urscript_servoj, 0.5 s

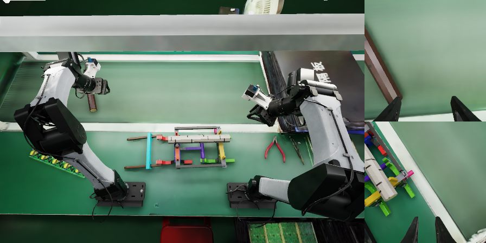R joints -13 83 71 -71 -28 -68, 279 -253 181, 21 44 -88, 84 -54 -7, 24. L joints 20 115 95 -54 9 21, 432 396 116, 32 -5 -95, -6 -100 3, 67. Camera 3 5 773, 38 2 -92, 1 -100 -2
servoj([-0.2292, 1.4548, 1.2372, -1.2389, -0.4913, -1.1852]) # right
rq_move(190) # right
servoj([0.3426, 1.9985, 1.6520, -0.9352, 0.1588, 0.3704]) # left
rq_move(75) # left

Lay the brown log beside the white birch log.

servoj([0.4127, 2.2478, 1.9208, -0.9717, 0.0768, 0.2191]) # left
rq_move(73) # left
